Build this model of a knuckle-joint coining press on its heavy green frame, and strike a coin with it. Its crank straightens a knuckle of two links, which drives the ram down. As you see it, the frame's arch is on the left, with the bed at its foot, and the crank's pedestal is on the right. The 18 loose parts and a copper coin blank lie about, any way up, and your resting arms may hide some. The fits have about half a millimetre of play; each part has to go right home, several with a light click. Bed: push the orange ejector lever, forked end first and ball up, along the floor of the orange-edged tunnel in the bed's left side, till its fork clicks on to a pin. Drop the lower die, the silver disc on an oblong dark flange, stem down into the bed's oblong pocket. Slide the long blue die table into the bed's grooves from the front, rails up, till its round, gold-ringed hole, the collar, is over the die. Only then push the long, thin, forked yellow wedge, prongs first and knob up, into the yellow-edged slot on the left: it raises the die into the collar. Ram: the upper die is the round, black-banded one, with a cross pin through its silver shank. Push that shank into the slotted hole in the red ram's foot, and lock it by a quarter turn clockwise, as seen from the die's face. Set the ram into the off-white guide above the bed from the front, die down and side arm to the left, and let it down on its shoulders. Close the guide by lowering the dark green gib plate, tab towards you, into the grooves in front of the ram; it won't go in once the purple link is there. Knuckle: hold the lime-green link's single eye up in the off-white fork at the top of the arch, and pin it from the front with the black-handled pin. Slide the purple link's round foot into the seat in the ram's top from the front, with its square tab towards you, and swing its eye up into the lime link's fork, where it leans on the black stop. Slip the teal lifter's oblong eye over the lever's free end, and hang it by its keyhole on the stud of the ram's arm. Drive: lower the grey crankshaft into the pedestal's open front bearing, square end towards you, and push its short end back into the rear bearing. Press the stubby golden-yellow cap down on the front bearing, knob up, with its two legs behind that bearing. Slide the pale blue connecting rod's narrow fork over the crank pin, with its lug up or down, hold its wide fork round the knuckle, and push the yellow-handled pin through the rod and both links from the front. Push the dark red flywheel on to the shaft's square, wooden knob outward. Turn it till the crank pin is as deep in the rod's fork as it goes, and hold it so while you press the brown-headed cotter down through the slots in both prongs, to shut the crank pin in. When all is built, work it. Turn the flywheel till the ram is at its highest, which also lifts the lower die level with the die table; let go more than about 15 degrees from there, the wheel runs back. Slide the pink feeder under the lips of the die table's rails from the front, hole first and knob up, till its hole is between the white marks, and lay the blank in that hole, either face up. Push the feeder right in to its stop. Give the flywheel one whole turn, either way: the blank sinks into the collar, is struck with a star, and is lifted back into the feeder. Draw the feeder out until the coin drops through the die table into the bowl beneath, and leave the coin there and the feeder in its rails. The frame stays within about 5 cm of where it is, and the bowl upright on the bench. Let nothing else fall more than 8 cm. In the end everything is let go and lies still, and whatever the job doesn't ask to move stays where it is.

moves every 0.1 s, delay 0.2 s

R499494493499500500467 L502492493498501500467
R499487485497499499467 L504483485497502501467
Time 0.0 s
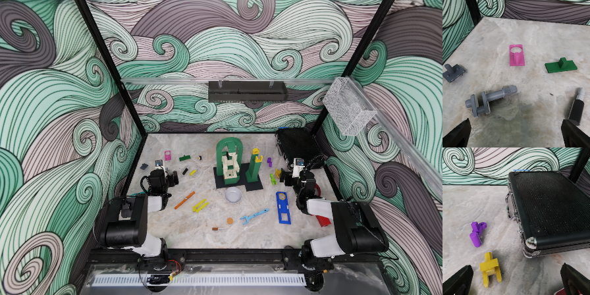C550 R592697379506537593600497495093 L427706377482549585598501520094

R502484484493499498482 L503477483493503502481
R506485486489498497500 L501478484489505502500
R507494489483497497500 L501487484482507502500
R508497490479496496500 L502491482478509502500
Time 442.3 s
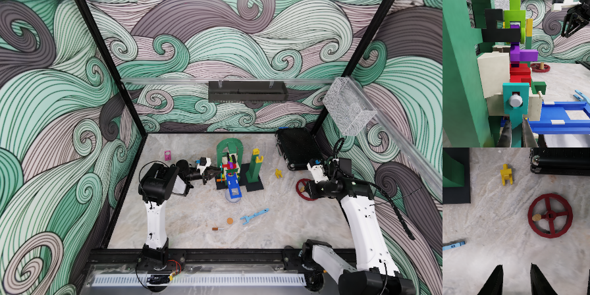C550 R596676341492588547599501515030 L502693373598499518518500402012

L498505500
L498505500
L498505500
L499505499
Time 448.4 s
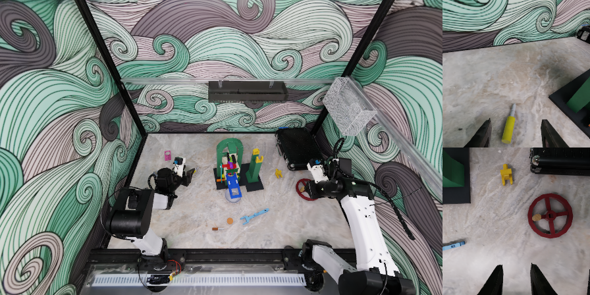C550 R596676341492588547599501515030 L457699381536533588593491465052

L464521491485472497500
L463522490484472498500
L461522490484472498500
L460519491484472500500
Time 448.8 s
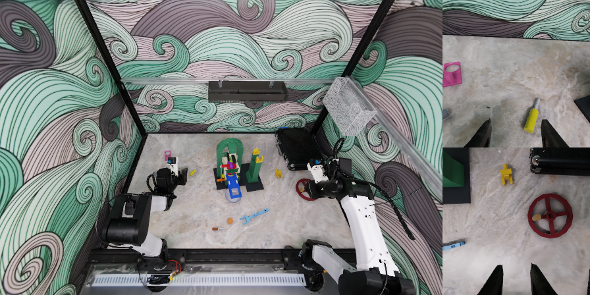C550 R596676341492588547599501515030 L447701380513541590599486492052

L460516493484473501500
L459514492484474502500
L457514489483474503500
L456516485482474505500
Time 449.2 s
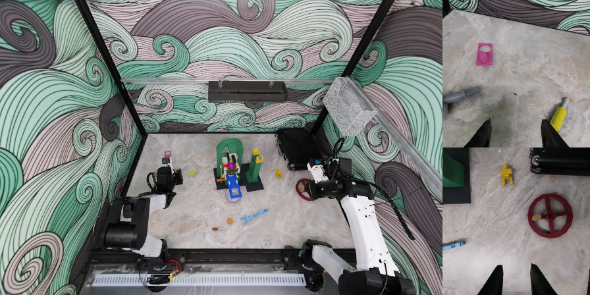C550 R596676341492588547599501515030 L438704379493553585598487517052

L458516483482476505500
L469515484485482504500
L472517485486485504500
L476519486486487504500
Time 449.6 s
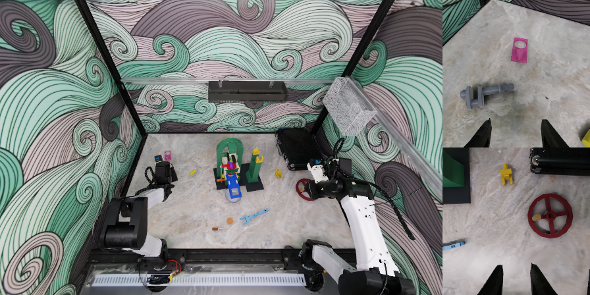C550 R596676341492588547599501515030 L427704378474561575592493538052

L476519487487487504500
L482516489489490503500
L485516491491492503500
L488516493492494502500
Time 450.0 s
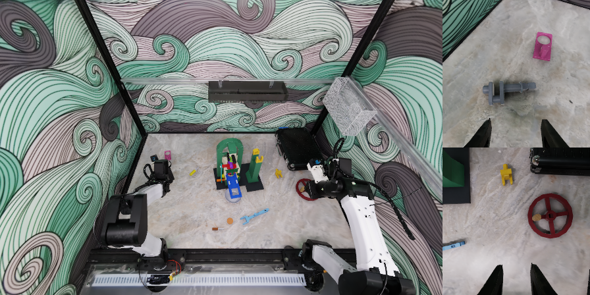C550 R596676341492588547599501515030 L421706376465566566588499547052

L488517495493494502500
L488516495494495502500
L489515496495495502500
L489514497495495502500
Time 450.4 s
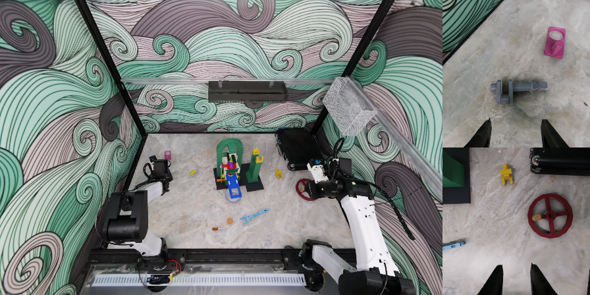C550 R596676341492588547599501515030 L419709376463569563587502549052

L491510498496496502500
L492507499497496502500
L494505498498497502500
L495506497498497501500
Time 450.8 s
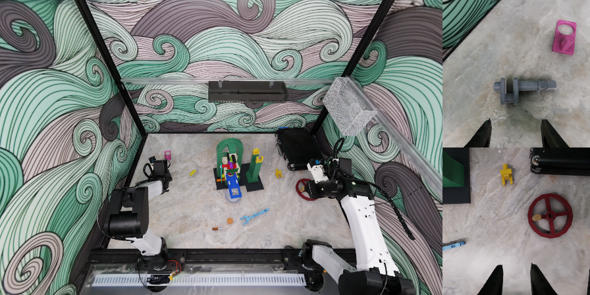C550 R596676341492588547599501515030 L417711376461570560586504551052

L495506497498497501500
L495506497498497501500
L496506497498497501500
L497504498
L498501499
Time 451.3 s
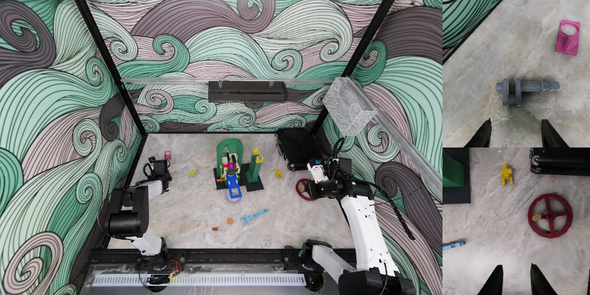C550 R596676341492588547599501515030 L417712375460570559585505552052

hold
hold
hold
hold
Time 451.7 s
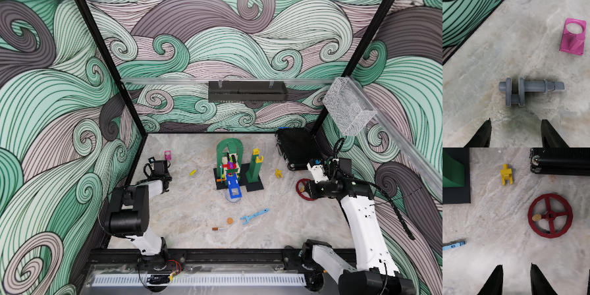C550 R596676341492588547599501515030 L416712375459570558584506553052

hold
L498504502
L496508506498500501500
L494511508
L494510509498500502500
L495505508
L496503509
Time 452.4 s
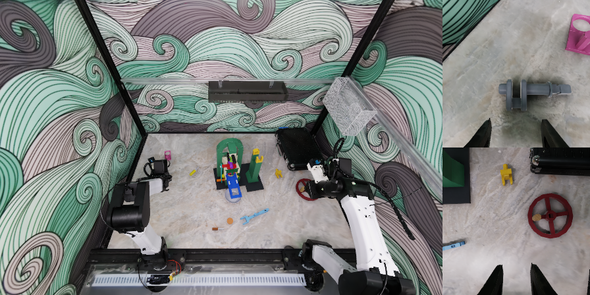C550 R596676341492588547599501515030 L414716376458572555583507555052

L496502509
L497502508
L497502508
L498501508
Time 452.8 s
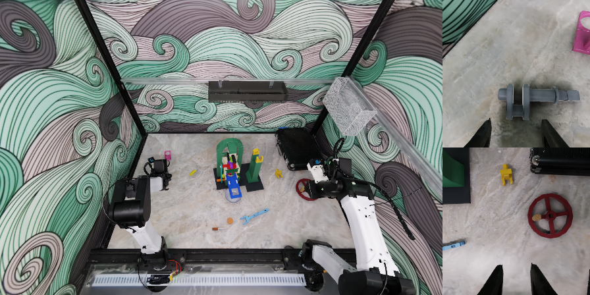C550 R596676341492588547599501515030 L413718378457572554583508555052

L498501507
L499501506
L500500505
L501499505
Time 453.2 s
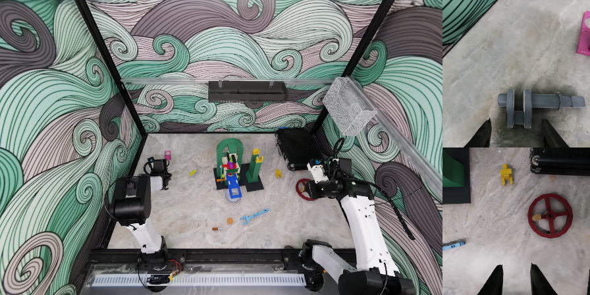C550 R596676341492588547599501515030 L412719379456572554583508556052

L501499505
L501499504
L501500503
L501500502
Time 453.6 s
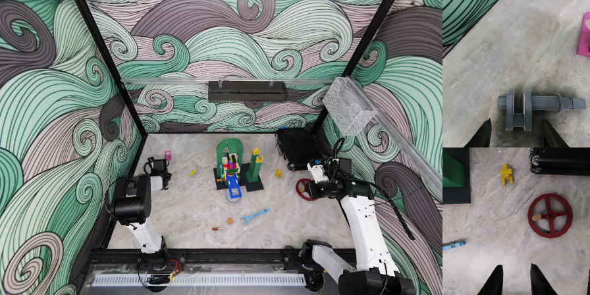C550 R596676341492588547599501515030 L412719379456571555583508555052

hold
hold
hold
hold
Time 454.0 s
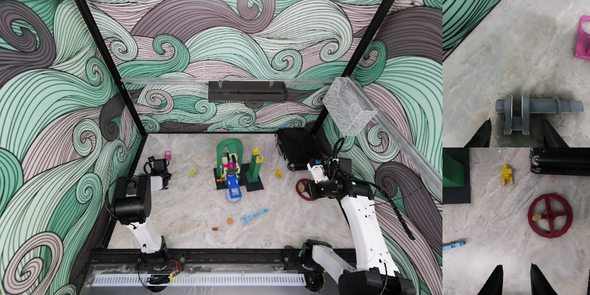C550 R596676341492588547599501515030 L412718380456570556584509554052

hold
hold
hold
L500501499500499500460
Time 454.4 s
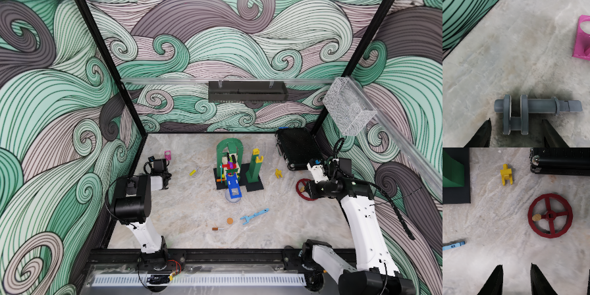C550 R596676341492588547599501515030 L412718380457571556584508554052

L500501499500499500460
L500501499500499500466
L500500499500499500478
L500500499500499500478
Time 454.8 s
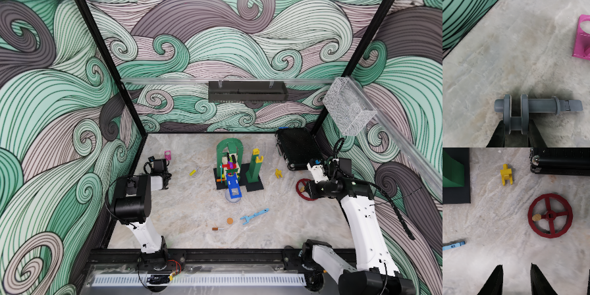C550 R596676341492588547599501515030 L412719380457571556584508554024

L500500499500499500478
hold
hold
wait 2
R495486498501499502506 L499498499
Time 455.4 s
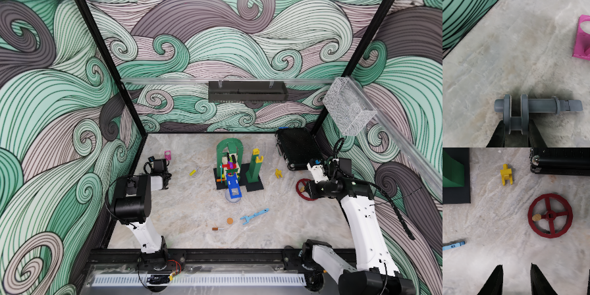C550 R596676341492588547599501515030 L412719380457571556584508554024

R489472497503498503506 L499496499
R489472497503498503500 L499497499
R477475501505496507500 L500493499
R466483502505495511500 L500490499
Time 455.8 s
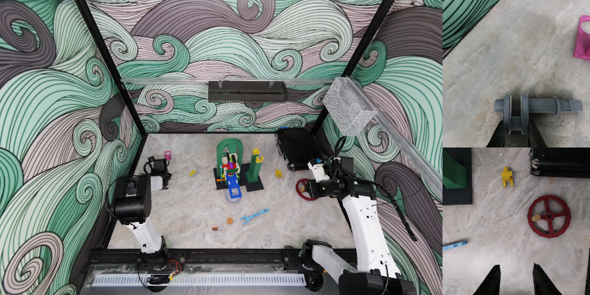C550 R595670342492586550599500516035 L412719380457571556583508555024

R459482504506494513500 L500488499
R456477505508494515500 L507478498500501501490
R455473507510494516500 L514468499502502502490
R457473508510495516500 L518461500504503503490
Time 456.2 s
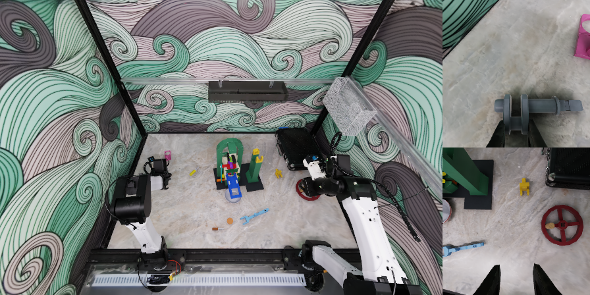C550 R584667341480584551597509523035 L412718379457572555583509555024

R458473506509495517500 L527459500507504504490
R459472504508495517500 L532463497508504505490
R458471502508494517500 L536467493509504506490
R468475502507496514500 L525478491506502505490
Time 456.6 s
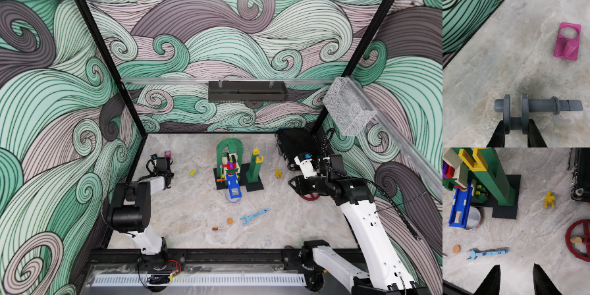C550 R572662342466577554593520531035 L420709379457568560586509551024

R469475500506495514500 L523482487507502505490
R468474497506495515500 L525481486508502505490
R461472494505492516500 L531478483511503505490
R470476496505494513500 L526477491511503503490
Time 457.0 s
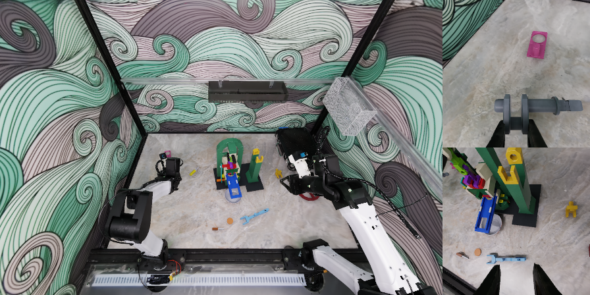C550 R563658341454571554588529537035 L430705375457563565588512547024

R471476494504494513500 L524476490513503502490
R471475492503494514500 L525477488514503501490
R465472488503492516500 L532476483516505502490
R473475492503494513500 L526478490514504500490
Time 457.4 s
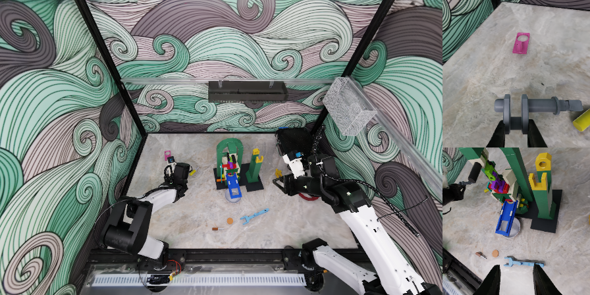C550 R554654338443565551582538544035 L440701371460556572590512542024

R474477493503494513500 L524476490515504499490
R474479493502494512500 L525475488516504497490
R470479490502493513500 L532474483517507497490
R470485494502494511500 L538472483518510495490
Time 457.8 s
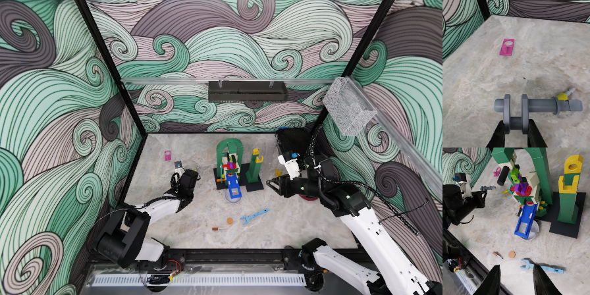C550 R546650334434558547575545549035 L450698366465548580593509535024

R472490500502496510500 L536471485518510493490
R476496504501498508500 L531472488516509493490
R484498506501500505500 L532470489515510492490
R490497506501501504500 L534468490514511492490
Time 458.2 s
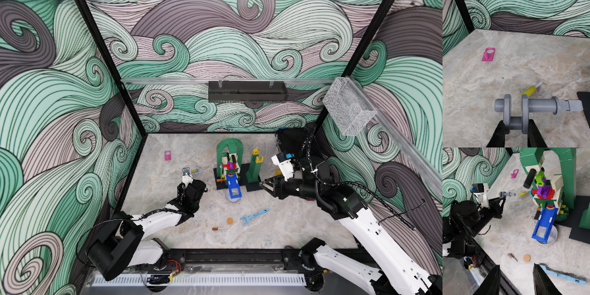C550 R538648332426553542567551554035 L463693360479538590598502522024

R495496506502501503500 L532470490513511492490
R496497505 L532469489512512493490
R497498504 L532468487512513494490
R497499504 L533467487512514494490
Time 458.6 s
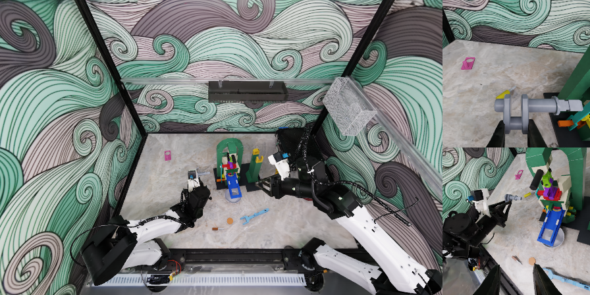C550 R536647332425551542566553554035 L474687357493529595599493510024

R498499503 L534466484512514494490
R498499502 L533467482512514495490
L534466479512514495490
L523472485509509496490
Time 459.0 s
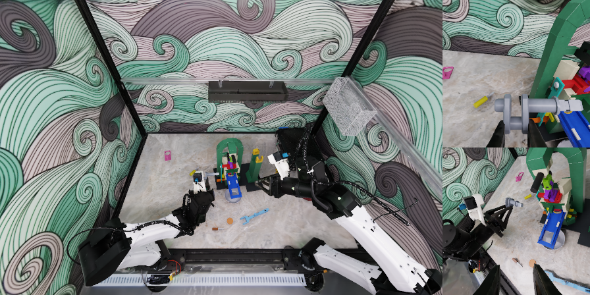C550 R536647333425550543566553554035 L485680353509520598599487494024

L523472485509509494490
L526471484509511493490
L532467481510513491490
L538468490511516488490
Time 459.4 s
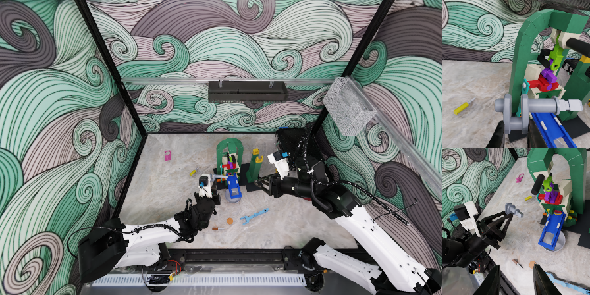C550 R536647333424549543565553554035 L494675347520514597597485482024

L542470500512518486490
L534475503510515488490
L533471506511517486490
L532465507513518483490
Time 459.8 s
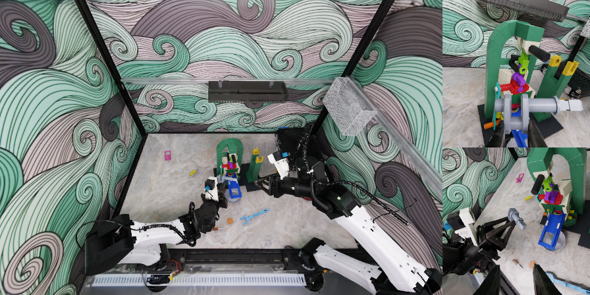C550 R536647333424549543565553554035 L504674346533507594593481468024

L527468507512516485490
L526467497512517486490
L523463489513517486490
L521464487513515487490
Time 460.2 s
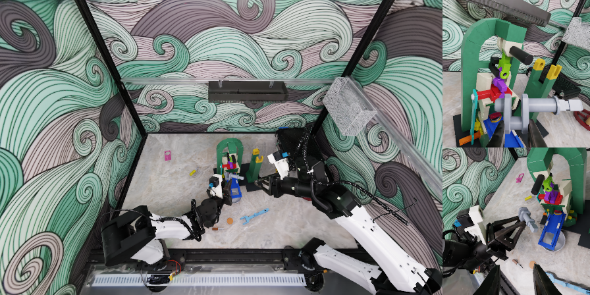C550 R536647333424549543565553554035 L510672349544499590587474457024

L516471490510511490490
L512475489509509492490
L509476488508508493490
L508477487508508494490
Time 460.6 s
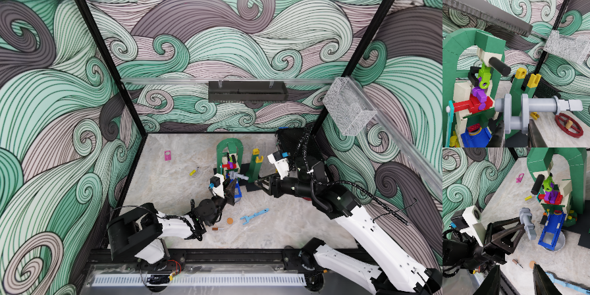C550 R536647333424549543565553554035 L514667347551490585580469448024

L508480486507508495490
L509482485507508496490
L508484486506507496490
L506486488506506497490
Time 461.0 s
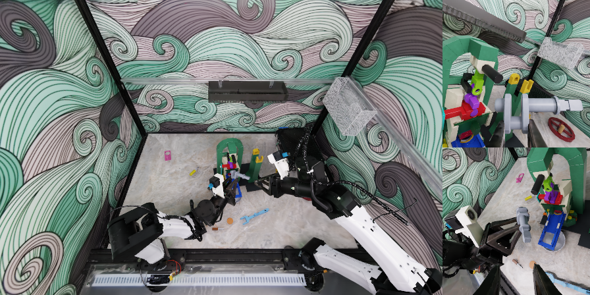C550 R536647333424549543565553554035 L516664346554485583577467445024

L504488490505505498490
L504490492505504499490
L504491492504504499490
L504491492504504499490
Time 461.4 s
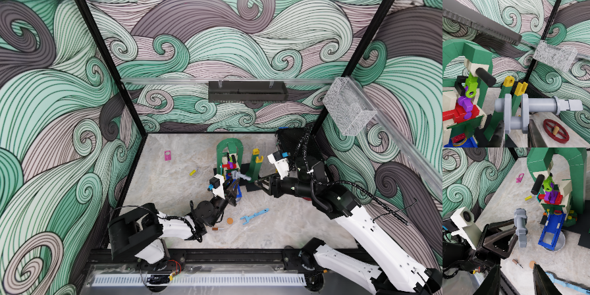C550 R536647333424549543565553554035 L516663345555483582575467443024

L503492493504504499490
L502492494504503499490
L501494495503503499490
L501495497
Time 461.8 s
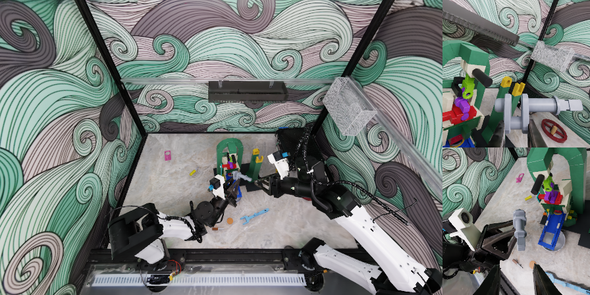C550 R536647333424549543565553554035 L517662343556481581574468441024

L500497498
L500498500
hold
hold
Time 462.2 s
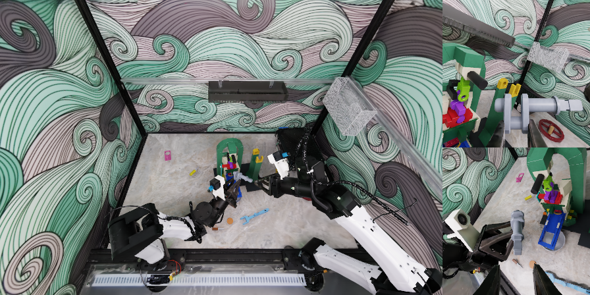C550 R536647333425550543565553554035 L517661343558480579572468439024

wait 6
R496503502
R492506505499501499500
R488508507
R488505510500502500500
R491501510
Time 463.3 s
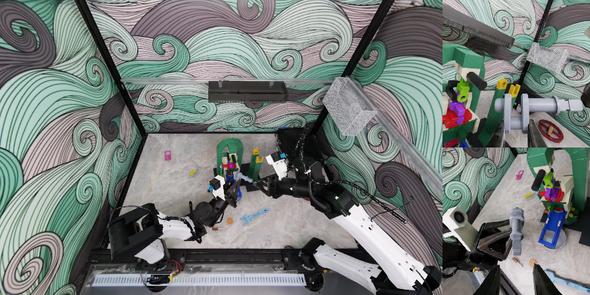C550 R534650333425552541566553553035 L517661343558479579572468439024

R493498510502502502500
R493497509502502502500
R493497508502501502500
R493497507503501502500
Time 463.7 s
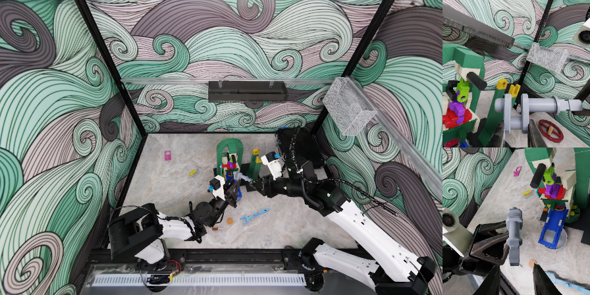C550 R531652335426554541567553552035 L517661343558479579572468439024

R493497507503501502500
R494497507503501502500
R494497507502501502500
R496496506502501502500
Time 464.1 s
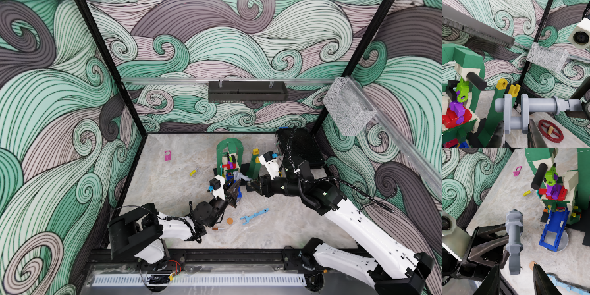C550 R530653336426554541567553552035 L517661343558479579572468439024

R497495505503501503500
R498494504503501503500
R498494504503501502500
R499492503503501502500
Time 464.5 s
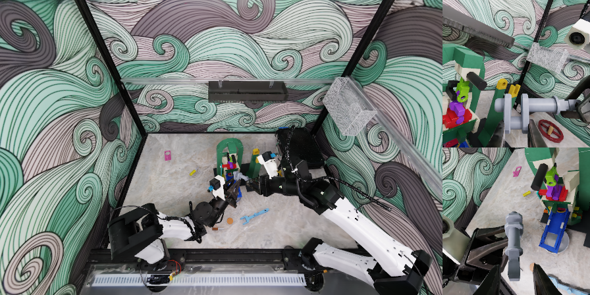C550 R529654336426554541567553551035 L517661343558479579572468439024

R499493503503501502500
R499494502
R499495501
R500497500
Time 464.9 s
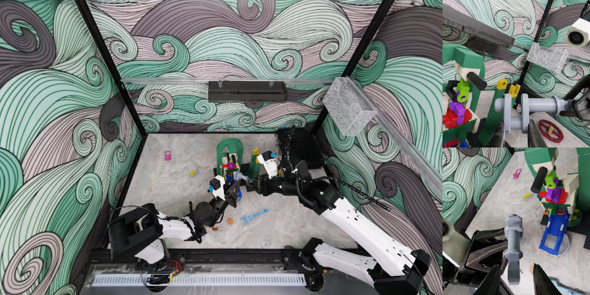C550 R529653337426552543567553552035 L517661343558479579572468439024

R501498499
hold
hold
hold
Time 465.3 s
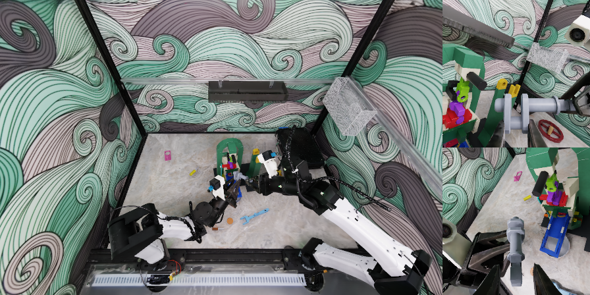C550 R529652337426551543567553552035 L517661343558479579572468439024

R500501500499500500464
R500501500499500500464
R500501500499500500485
R500501500499499500490
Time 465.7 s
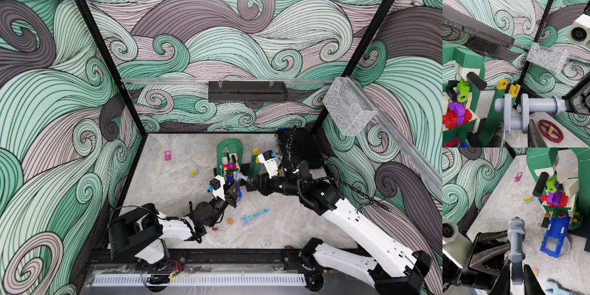C550 R529652337426551544567553552010 L517661343558479579572468439024

R500501500499500500490
R500501500499500500490
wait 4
L500500500500499501523
L500500500500500501523
L500500500500500501520
hold
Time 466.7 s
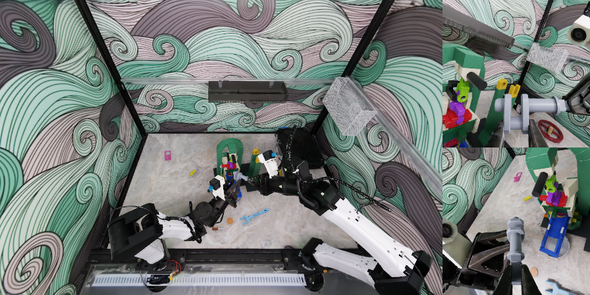C550 R529652337426552543567553552010 L517661343558479579572468439045

R500498500 L501503500
R500498500 L501503500
R500498500 L500502499
R500498500 L498502497
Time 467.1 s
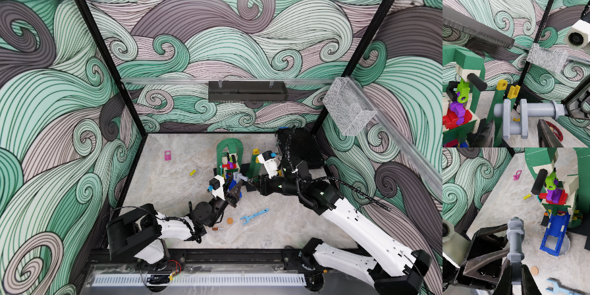C550 R529653337426552543567553551010 L517661343558480579572468439045

R500498500 L496502494
R500498500 L494503491
R500498500 L491506487
R500498501 L488508485
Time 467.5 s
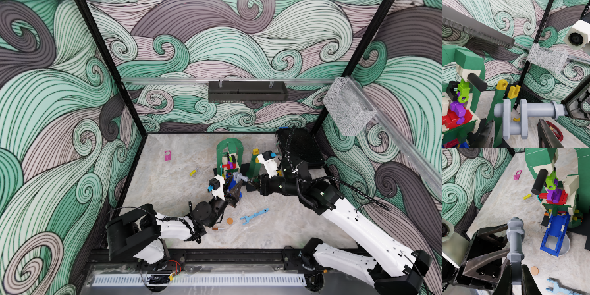C550 R529653337426552543567553551010 L517660342558479579572468439045

R500498500 L490507489
R500498500 L491505490
R500498500 L491505491
R500498500 L491505489
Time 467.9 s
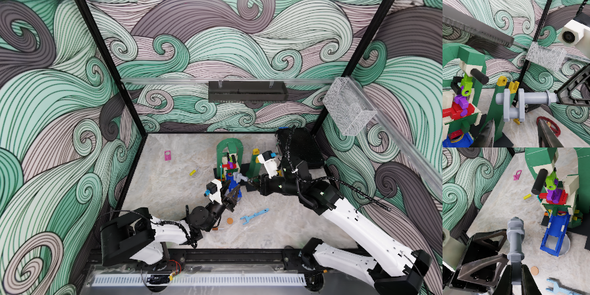C550 R529653337426552543567553551010 L514662338558480579572468439045

L491503490
L492502491
R500498501 L491502491
L491503490
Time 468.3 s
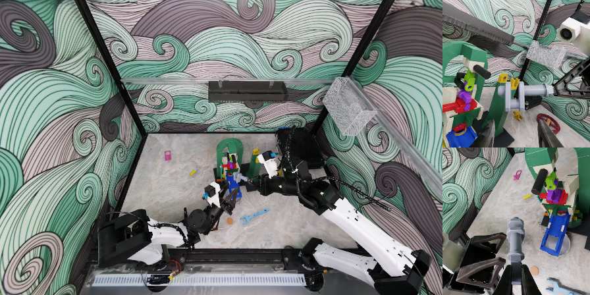C550 R529653337426552543567553551010 L513663336558481579572469439045

L492503492
L494502495
L496501497
L497501497
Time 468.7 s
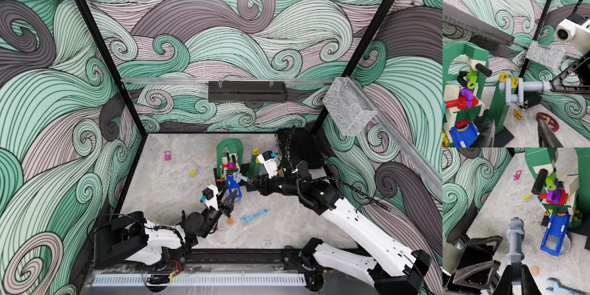C550 R529653337426552543567553551011 L511663334558480579572468439045

L497501497
L497501497
L497501498
L498500499
